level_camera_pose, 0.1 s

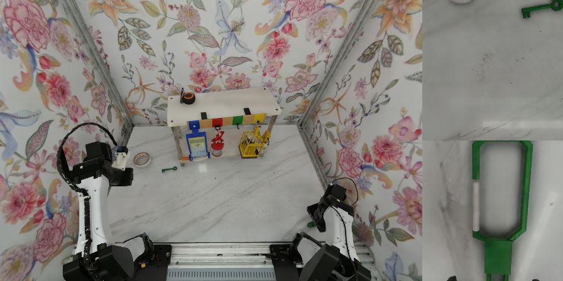R 453 832 230, 25 97 8, 26 1 -96, 49. L -343 655 345, 1 92 40, 100 -1 -1, 24. Camera 878, -1 77 64, 100 1 0
R613708307525597508526501404049 L414664336501592540600499499024

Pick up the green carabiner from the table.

R614711308525597508527502404050
